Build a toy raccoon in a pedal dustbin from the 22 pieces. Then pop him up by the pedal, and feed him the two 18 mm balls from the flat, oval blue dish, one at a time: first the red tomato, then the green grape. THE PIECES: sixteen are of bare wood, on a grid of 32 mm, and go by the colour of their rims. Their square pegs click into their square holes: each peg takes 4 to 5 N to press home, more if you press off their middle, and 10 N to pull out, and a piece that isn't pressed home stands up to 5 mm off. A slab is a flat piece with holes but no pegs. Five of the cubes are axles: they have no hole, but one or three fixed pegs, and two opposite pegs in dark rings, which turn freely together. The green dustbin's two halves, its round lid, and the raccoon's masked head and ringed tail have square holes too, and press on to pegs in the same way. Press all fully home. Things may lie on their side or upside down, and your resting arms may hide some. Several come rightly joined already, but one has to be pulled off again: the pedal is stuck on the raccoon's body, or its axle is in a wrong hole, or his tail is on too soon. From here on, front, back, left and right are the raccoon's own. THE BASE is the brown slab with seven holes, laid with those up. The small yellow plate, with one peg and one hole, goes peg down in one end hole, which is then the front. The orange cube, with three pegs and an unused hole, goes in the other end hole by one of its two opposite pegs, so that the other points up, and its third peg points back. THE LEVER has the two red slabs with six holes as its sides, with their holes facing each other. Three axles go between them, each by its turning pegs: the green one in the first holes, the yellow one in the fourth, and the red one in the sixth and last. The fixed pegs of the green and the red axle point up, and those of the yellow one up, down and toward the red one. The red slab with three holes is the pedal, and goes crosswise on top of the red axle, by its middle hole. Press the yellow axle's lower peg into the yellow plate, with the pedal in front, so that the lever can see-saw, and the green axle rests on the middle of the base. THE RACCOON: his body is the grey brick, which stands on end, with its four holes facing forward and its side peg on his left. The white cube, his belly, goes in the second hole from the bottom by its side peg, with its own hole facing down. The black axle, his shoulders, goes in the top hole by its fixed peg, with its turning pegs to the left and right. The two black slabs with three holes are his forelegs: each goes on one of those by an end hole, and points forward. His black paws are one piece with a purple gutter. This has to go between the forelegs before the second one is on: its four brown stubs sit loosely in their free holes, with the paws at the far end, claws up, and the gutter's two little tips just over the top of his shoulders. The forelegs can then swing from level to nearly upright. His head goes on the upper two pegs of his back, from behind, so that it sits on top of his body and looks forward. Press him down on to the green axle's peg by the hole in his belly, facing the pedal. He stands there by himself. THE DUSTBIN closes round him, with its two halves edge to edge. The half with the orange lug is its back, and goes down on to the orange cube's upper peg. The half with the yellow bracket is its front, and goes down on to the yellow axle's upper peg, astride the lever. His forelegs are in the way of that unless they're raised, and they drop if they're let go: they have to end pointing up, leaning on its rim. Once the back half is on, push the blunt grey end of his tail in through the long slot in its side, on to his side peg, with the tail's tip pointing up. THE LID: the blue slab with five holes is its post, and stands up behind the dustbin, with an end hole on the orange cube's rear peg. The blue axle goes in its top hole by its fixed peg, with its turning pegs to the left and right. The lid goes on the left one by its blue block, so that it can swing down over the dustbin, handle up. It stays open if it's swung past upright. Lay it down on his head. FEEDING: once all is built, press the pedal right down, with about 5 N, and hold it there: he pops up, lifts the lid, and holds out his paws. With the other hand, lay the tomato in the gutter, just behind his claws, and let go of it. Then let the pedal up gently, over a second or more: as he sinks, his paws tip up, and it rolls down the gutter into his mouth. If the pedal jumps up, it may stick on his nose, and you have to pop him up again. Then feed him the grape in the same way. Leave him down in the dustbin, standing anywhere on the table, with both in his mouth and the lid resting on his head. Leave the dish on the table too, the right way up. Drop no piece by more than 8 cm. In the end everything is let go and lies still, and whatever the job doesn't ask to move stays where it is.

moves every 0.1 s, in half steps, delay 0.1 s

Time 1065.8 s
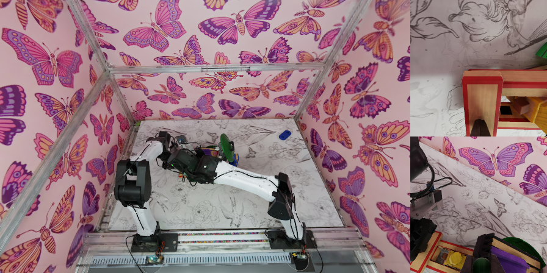C552 R483663363491550586590466529017 L464711367542591500591458501000

R500496500 L496508495
R500496500 L496508495
R500496500 L498508494
R500496500 L498508494
R500496500 L498508494
R500496500 L496508495
R500496500 L496508495
R500496500 L498508494
R498494501 L498508494
R508496506499506511500 L498508494
R518496511497510518500 L498508494
R523496514495514525500 L498508494
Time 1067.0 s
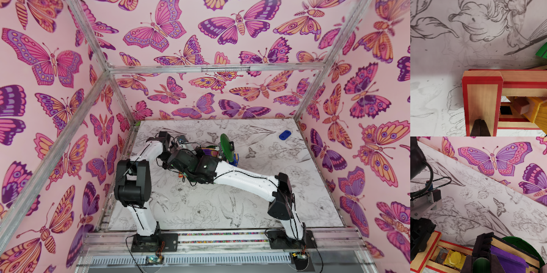C552 R483663363492550586590467528017 L464711367542591500591458501000

R530494516494518529500 L498508494
R532484517493518533500 L498508494
R535478519495518537500 L496508495
R536474516493518538500 L498508494
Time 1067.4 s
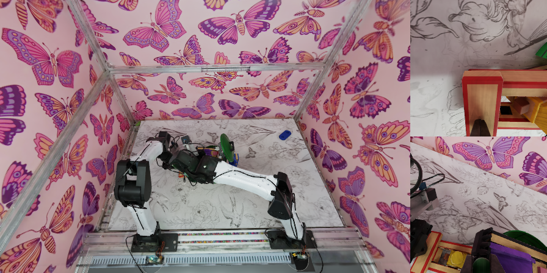C552 R485667365495551586594475521017 L464711367542591500591458501000

R535468512493518540500 L498508494
R531472513493516540500 L498508494
R535480510493516538500 L496508495
R528488508495512531500 L496508495
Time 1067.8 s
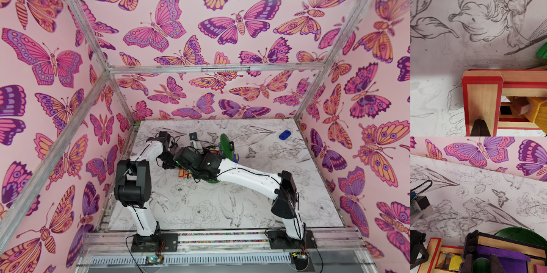C552 R490667366496553585598488513017 L464711367542591500591458501000

R519488507497508526500 L498508494
R512488505500504519500 L498508494
R507488504501500516500 L498508494
R508484506501500516500 L496508495
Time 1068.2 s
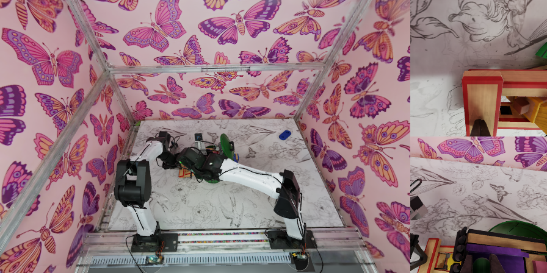C552 R492670367497555584599493508017 L464711367542591500591458501000

R510482505500500515500 L496508495
R510486505500500513500 L498508494
R511490503499498511500 L498508494
R511490503499498509500 L498508494
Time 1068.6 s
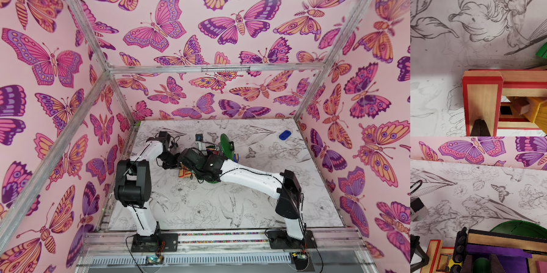C552 R492670367496554584600496508017 L464711367542591500591458501000

R512490505498498507500 L498508494
R509490503498498507500 L498508494
R509490503497498505500 L496508495
R511490503497498505500 L496508495
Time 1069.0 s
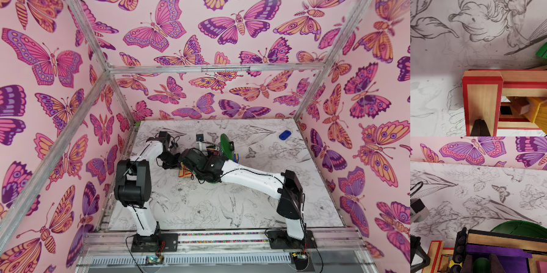C552 R492670367495553585600498508017 L464711367542591500591458501000

R509490503497498505500 L498508494
R509490503497498505500 L498508494
R509490503497498505500 L498508494
R509490503497498505500 L498508494
R509490503497498505500 L496508495
R509490503 L496508495
R507490502 L498508494
R504490501 L498508494
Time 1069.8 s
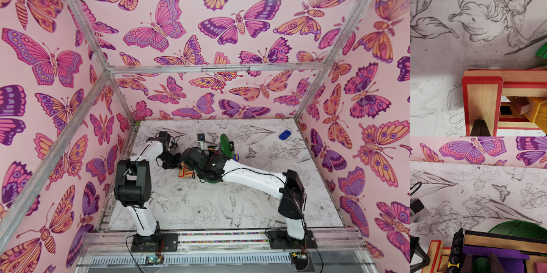C552 R493670367494554584600499508017 L464711367542591500591458501000

R499490498 L498508494
R500492500 L496508495
R500492500 L498508494
R500492500 L498508494
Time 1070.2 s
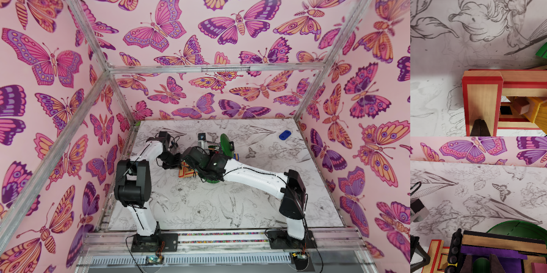C552 R493670367493555583600500508017 L464711367542591500591458501000

R500492500 L498508494
R500490500 L498508494
R500490500 L496508495
R500492500 L498508494
R500492500 L498508494
R500492500 L498508494
R500494500 L496508495
R500492500 L496508495
R500492500502500501514 L498508494
R501492502502500501509 L498508494
R501494502 L498508494
R501494502 L498508494
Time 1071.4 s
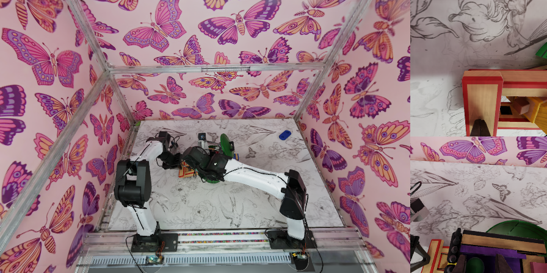C552 R493670367493555583600500509027 L464711367542591500591458501000

R501494502 L498508494
R501494502 L498508494
R499488502 L496508495
R496482501 L498508494
R495472497 L498508494
R494462495 L498508494
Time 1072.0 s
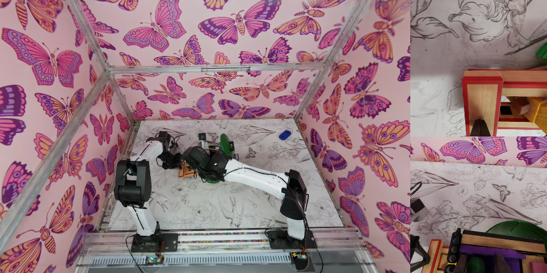C552 R494669367493554584600500509026 L464711367542591500591458501000

R493450492 L498508494
R496448489 L496508495
R499448484 L496508495
R499452477 L498508494
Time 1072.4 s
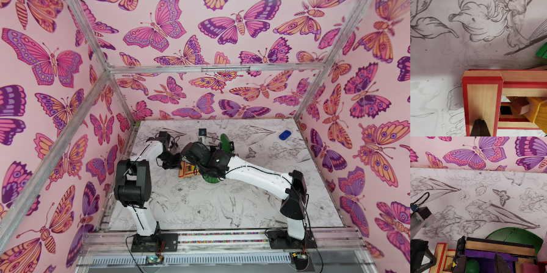C552 R493661367491553584600502509026 L464711367542591500591458501000

R499460471 L498508494
R499468471498500492500 L498508494
R500488479499502490500 L496508495
R498504488499502490500 L496508495
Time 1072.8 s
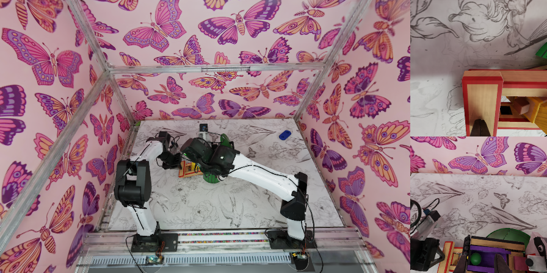C552 R494652364489553584599504510026 L464711367542591500591458501000

R496520495499504490500 L498508494
R493522496499504490500 L498508494
R491520497501504491500 L498508494
R489518497502502493500 L498508494
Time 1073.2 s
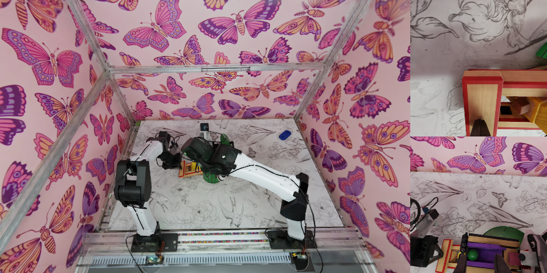C552 R495651363490554583600503509026 L464711367542591500591458501000

R487516500502502493500 L496508495
R487518500502502493500 L496508495
R487518500502502493500 L498508494
R487518500502502493500 L498508494
R487518500502502493500 L498508494
R487518500502502493500 L498508494
R489514499 L498508494
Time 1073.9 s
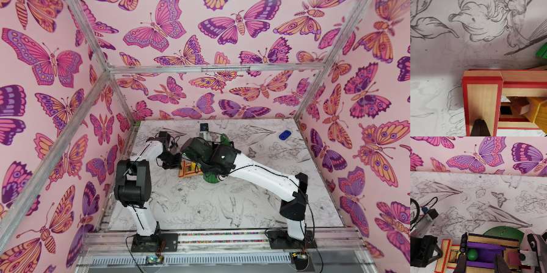C552 R495651363491554584600502509026 L464711367542591500591458501000

R493508498 L496508495
L498508494
R502492499 L498508494
R502492501 L498508494
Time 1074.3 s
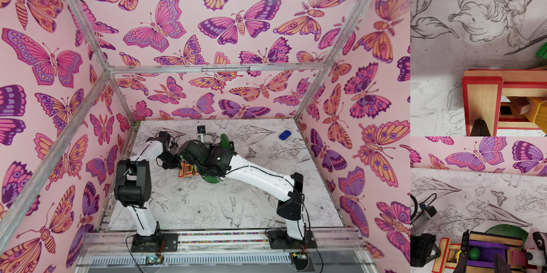C552 R493654363493554584600499509026 L464711367542591500591458501000

R502494499 L496508495
R502494499 L496508495
R500494500 L498508494
R500494500 L498508494
R500494500 L498508494
L498508494
L498508494
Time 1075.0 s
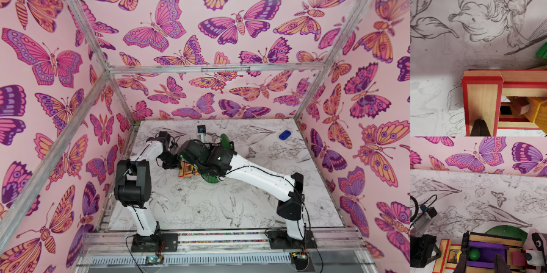C552 R493653363493554584600500509026 L464711367542591500591458501000

L496508495
L498508494
L498508494
L498508494
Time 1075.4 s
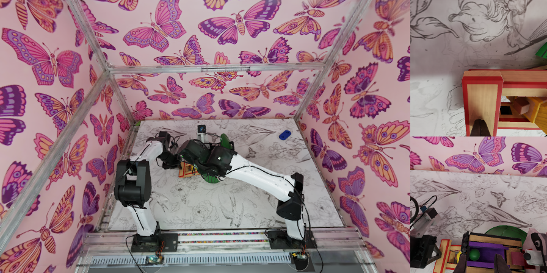C552 R493653363493554584600500508026 L464711367542591500591458501000

L498508494
L496508495
L496508495
R519482513503502503500 L498508494
R540462528504506507500 L498508494
R540462528504506507500 L498508494
R553442530507506510500 L498508494
R566422530510506514500 L498508494
R571412528513506517500 L496508495
R577408527513506517500 L496508495
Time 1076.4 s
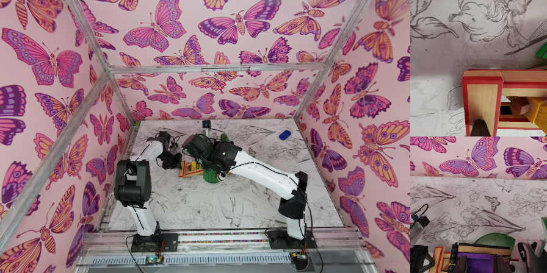C552 R499648367495552585600501505026 L464711367542591500591458501000

R575414527513506515500 L498508494
R573422526512504513500 L498506494
R576428523512504511500 L498504494
R579428520514504510500 L498504494
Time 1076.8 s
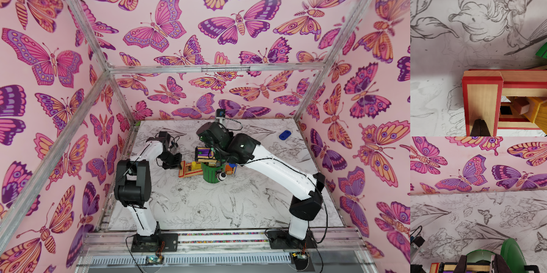C552 R510637372497546589600507500026 L464711367542591500591458501000

R578428516514502510500 L496502495
R582432515512502511500 L496500495
R585440512511502509500 L496500495
R585446512509500508500 L498498494
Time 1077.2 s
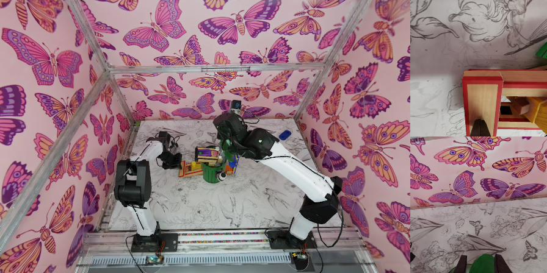C552 R523628375500541591599510495026 L464711367542591500591458501000

R586470507502496501500 L498496494
R586488507497494497500 L498494494
R585506503494492494500 L497492497
R577522499489490493500 L499492496
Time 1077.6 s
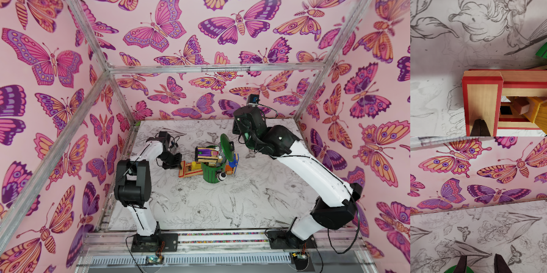C552 R537625377504541591599508492026 L464711367542591500591458501000

R571534493485486492500 L501490498
R566540490483486493500 L503488497
R564546485481484493500 L501486498
R563552479479484492500 L501484498
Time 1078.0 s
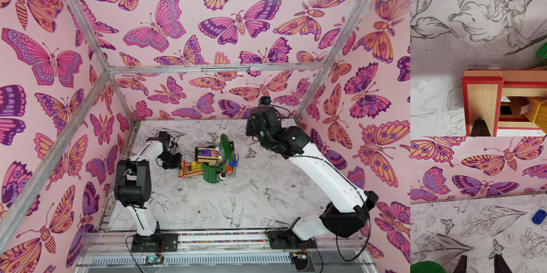C552 R550631378506548587600502492026 L464711367542591500591458501000

R563554474479484492500 L503482497
R560556469479484494500 L503482497
R558558464478484496500 L504480499
R555558460479482498500 L504480499
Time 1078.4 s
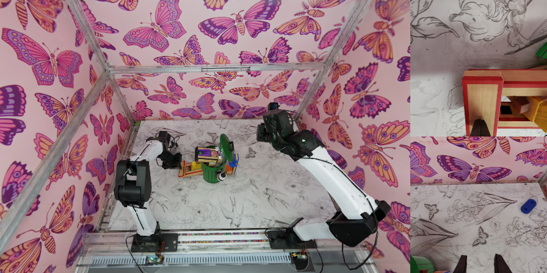C552 R562640375508558581600495494026 L464711367541591500591459501000

R552558457479482500500 L506478498
R549562454479482500500 L506478498
R540558454480482502500 L506478498
R535558452480482504500 L506476498
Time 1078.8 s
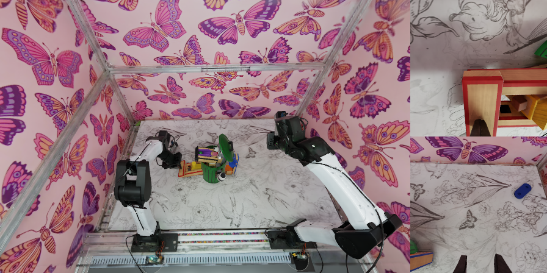C552 R571649370507566575600493497026 L464710367541591499591459501000

R534560448481484506500 L508476498501500502500
R525550453485484505500 L508476498
R523550451485484507500 L508474500
R520550450486484508500 L508472500
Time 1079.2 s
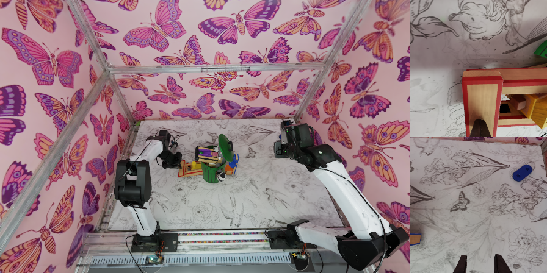C552 R580659363505574567600492501026 L464709367541591499591459501000

R522556447484486509500 L510470499
R517554447485486511500 L510468499
R509544453488486510500 L510468499
R504540457489486512500 L510466499
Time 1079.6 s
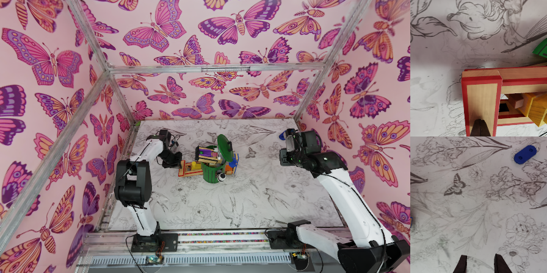C552 R585666357503579561600494503026 L464709367540592499592460500000

R499532463493486511500 L511466501
R497528470495488510500 L513466500
R493520477497490509500 L513466500
R491512484498490507500 L513466500
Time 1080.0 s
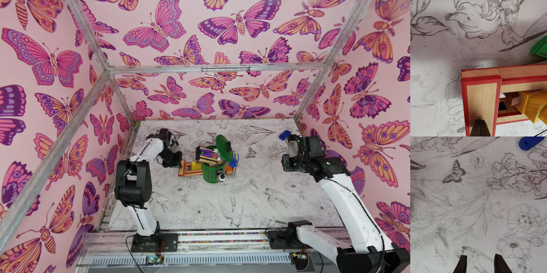C552 R587671352500582557600497506026 L464707367540592498592460501000

R490508488500492506500 L515466500
R492506488500492506500 L515466500
R493506490500494506500 L515466500
R493506490500494506500 L515466500
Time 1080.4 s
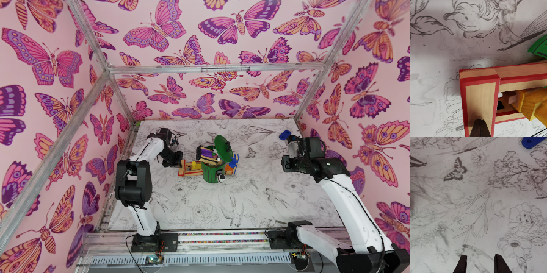C552 R587672352499583556600497507026 L465706367540592498592460501000

R493506490502494506500 L515466500
R493504490502494506500 L515468500
R493506490502494506500 L515466500505500496500
R493504490502494506500 L515464502507500496500
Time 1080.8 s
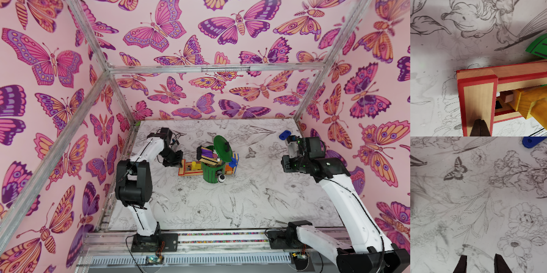C552 R587672352499583556600497507026 L465706367540592498592460501000

R493504490502494506500 L515460502507500496500
R493504490502496506500 L515458502505500494500
R493504490502496506500 L517454501505500494500
R493504490502496506500 L515452500503498495500
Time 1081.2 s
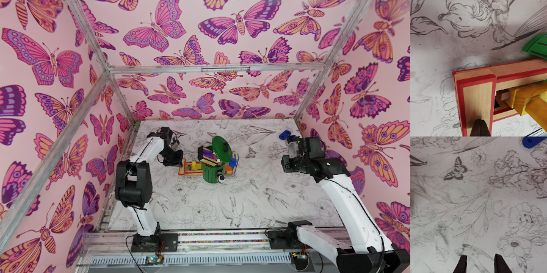C552 R587672352499583556600497507026 L466704367540592498592460500000

R493504492502496506500 L515452500
R493504492502496506500 L513450500
R494502494502496506500 L511452501
R494504495502496506500 L506454500
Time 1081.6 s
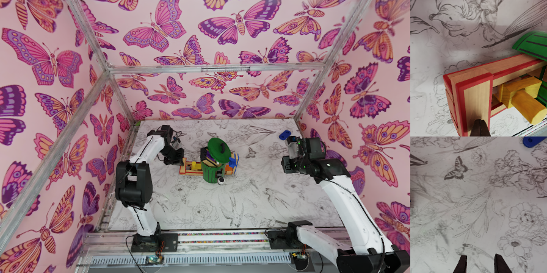C552 R587672351498583556600497507026 L468701367542591498591458500000

R494504495502496506500 L504452501
R494504495502496506500 L504450501506498500500
R494502495502496506500 L504452501506498500500
R494500495502496506500 L504458501506498500500
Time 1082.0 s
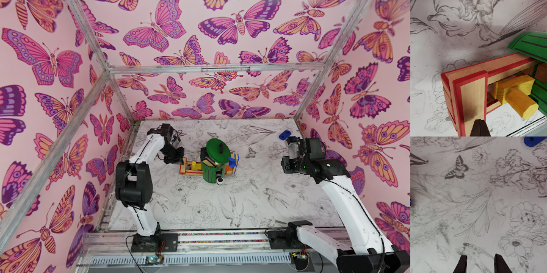C552 R587672351498583556600498508026 L468699367542591498591458500000

R495500497501496504500 L504460501506498500500
R495500497 L502462501506498500500
R497500497 L502464501506498500500
R497500497 L503464503506496500500
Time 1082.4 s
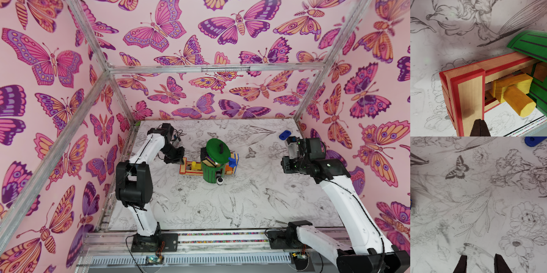C552 R586672351497583556600498508026 L468698367541591497591459500000

R497500497 L503464503508496500500
R495500497 L503464503508498498500
R495500497 L501464504508498498500
R497500497 L502464501506498498500
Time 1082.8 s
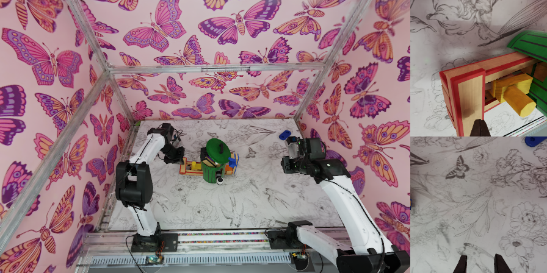C552 R586672351497583556600498508026 L468698367541591497591459500000

R497500497 L502464501506498498500
R497500497 L501464504506498498500
R497500497 L501464504508498498500
R497500497 L504464505508498498500
R497500497 L503466503508498498500
R497500497 L503466503506498498500
R497500497 L502466501506498498500
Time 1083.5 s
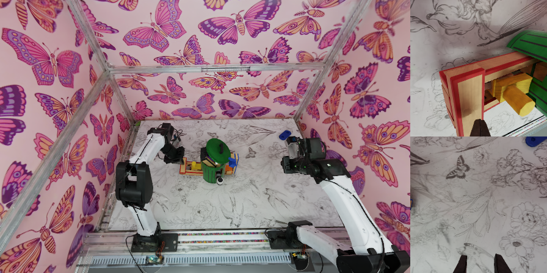C552 R586672351497583556600498509026 L468698367541591497591459500000

R497502497 L502466501506498498500
R498502499 L503466503508498498500
L503466503508498498500
L503466503508498498500
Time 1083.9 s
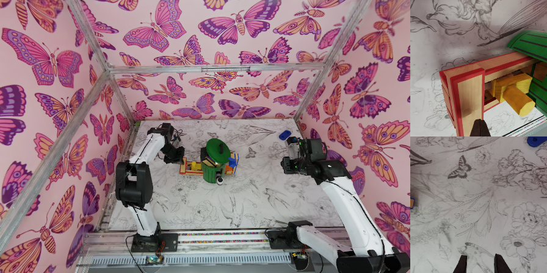C552 R586672350495583556600499509026 L468698367541591497591459500000

L502466501506498498500
L502466501506498498500
L502466501506498498500
L502466501506498498500
L503466503506498498500
R500502500500500500540 L498452501511504496500
R500502500500500500540 L496438499517512495500
R501500502500500500540 L496428495525524492500
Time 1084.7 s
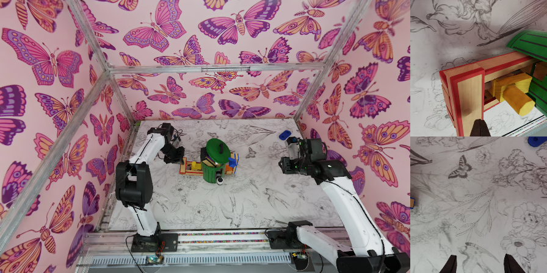C552 R586673350495583556600500510054 L468697367541591497591459499000

R499498502502500501529 L499418490530534489500
R499498502502500501520 L500418487536540487500
R499498502502500501506 L502424487537544485500
R499496502 L505432484537544485500
